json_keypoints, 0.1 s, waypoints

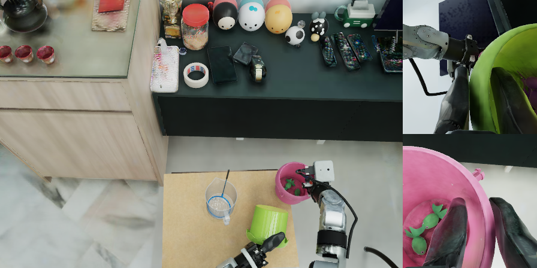R 426 -290 283, 75 1 -66, 0 -100 -1, 19. L 253 -167 285, 48 -87 9, 41 13 -90, 18. Camera 59 32 1295, 46 -1 -89, -5 -100 -2
{"right": {"points": [335.7, -291.2, 361.8, 426.0, -270.7, 283.0, 426.0, -310.0, 282.6]}, "left": {"points": [195.3, -62.0, 274.4, 260.6, -164.3, 267.9, 244.8, -169.4, 302.3]}}

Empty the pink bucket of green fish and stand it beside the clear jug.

{"right": {"points": [335.3, -292.3, 362.6, 426.0, -280.7, 284.2, 426.3, -300.7, 284.2]}, "left": {"points": [185.3, -60.4, 261.5, 248.3, -162.9, 264.7, 237.2, -167.3, 280.7]}}
